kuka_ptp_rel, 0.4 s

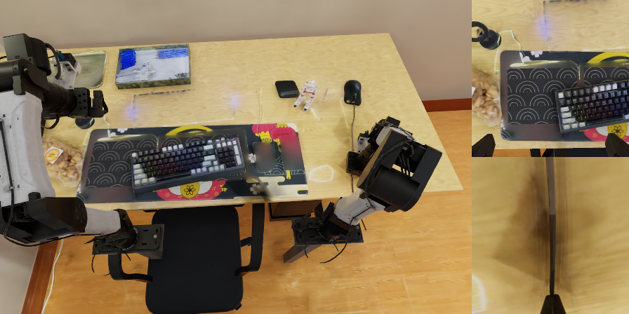R joints -35 86 43 -47 0 -18, 179 -433 23, -2 1 -100, -28 -96 -1, 2. L joints 12 78 97 -84 5 10, 276 352 305, 43 0 -90, 0 -100 0, 95. Camera -165 -25 862, 46 -1 -89, -4 -100 -1

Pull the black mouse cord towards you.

R: PTP_REL {A1 0.09, A2 0.06, A3 -0.05, A4 0.10, A5 0.00, A6 0.09}
R: GRIP(0.4)
